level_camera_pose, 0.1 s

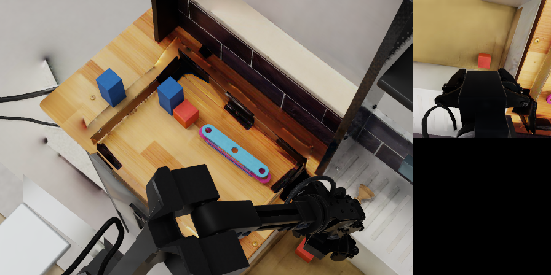R 165 853 200, 0 100 1, -83 0 56, 55. Camera 857, 0 92 39, 100 0 0
R541713300500600501417500556055

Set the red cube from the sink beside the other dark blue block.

R541723301499600501422499563056
